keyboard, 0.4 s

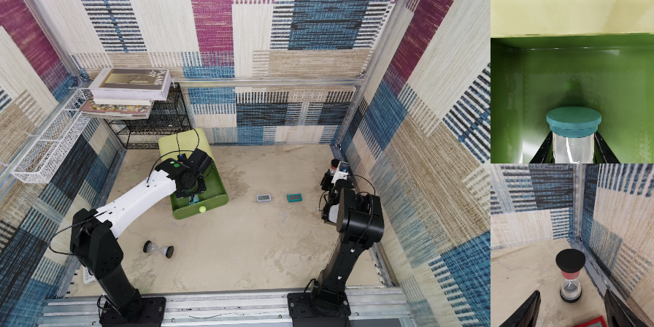R 393 791 587, 31 18 93, 95 -1 -32, 66. L -204 721 466, -16 89 43, 94 1 34, 34. Camera 904, 0 78 63, 100 0 0

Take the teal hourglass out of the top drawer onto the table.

L> a10 r12 s12 k4 e1 j3 x34
